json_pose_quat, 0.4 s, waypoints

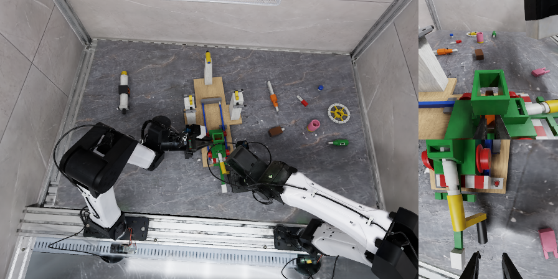R 169 -77 66, 16 22 -96, 22 -96 -18, 26. L 295 21 66, 16 -96 -22, -99 -16 0, 8. Camera 23 20 829, 34 1 -94, 6 -100 1
{"right": {"position": [0.169, -0.077, 0.066], "rotation": [0.102, -0.985, -0.104, -0.093], "gripper": 0.026}, "left": {"position": [0.295, 0.021, 0.066], "rotation": [0.405, 0.596, -0.504, 0.476], "gripper": 0.008}}

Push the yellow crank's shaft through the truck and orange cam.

{"right": {"position": [0.171, -0.065, 0.058], "rotation": [0.164, -0.973, -0.119, -0.108], "gripper": 0.027}, "left": {"position": [0.295, 0.020, 0.065], "rotation": [0.404, 0.598, -0.499, 0.480], "gripper": 0.000}}
